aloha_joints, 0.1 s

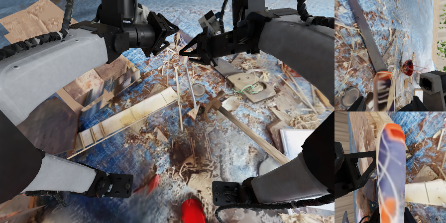R joints 10 104 81 -36 -54 24, 389 -23 200, 15 85 -50, 13 -52 -85, 25. L joints -15 97 72 -10 30 -58, 441 24 221, 56 -66 -50, 14 -51 85, 54. Camera 51 -4 567, 37 6 -93, 7 -100 -4
[-0.269, 1.688, 1.258, -0.174, 0.515, -1.020, 0.58, 0.167, 1.812, 1.407, -0.633, -0.948, 0.414, 0.27]

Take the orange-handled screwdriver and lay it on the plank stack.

[-0.331, 1.765, 1.260, -0.089, 0.456, -1.067, 0.58, 0.167, 1.812, 1.407, -0.633, -0.948, 0.411, 0.00]
